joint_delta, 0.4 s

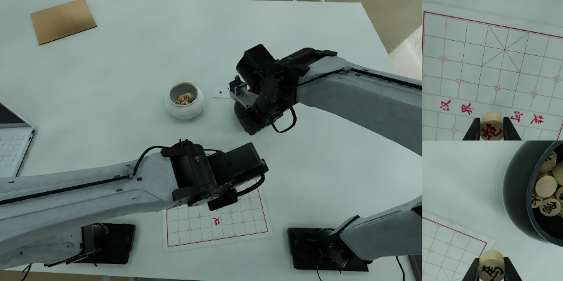R joints 33 103 79 -58 -1 -1, 305 -110 98, 11 9 -99, 55 -83 -1, 25. L joints -68 99 69 -44 0 2, 135 -32 80, 10 -24 -97, -95 -33 -1, 24. Camera 58 -3 561, 40 1 -92, 2 -100 -1

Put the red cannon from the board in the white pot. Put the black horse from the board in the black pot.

R440626724354503512489 L611477522476496511489
